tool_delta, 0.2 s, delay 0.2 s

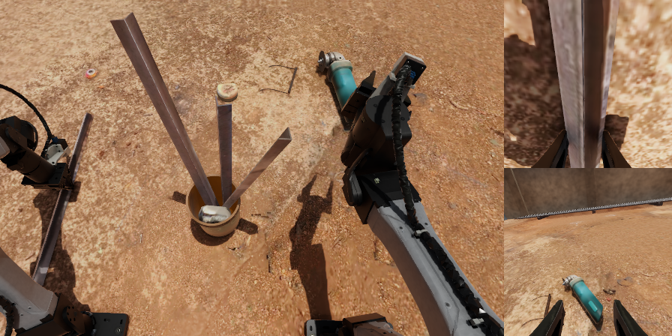R 251 399 377, 42 4 91, 90 12 -42, 48. L -547 745 306, 1 100 -2, 100 -1 0, 33. Camera 759, 0 90 44, 100 0 0

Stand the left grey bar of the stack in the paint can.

R448500510499482487501 L507501501498503500479
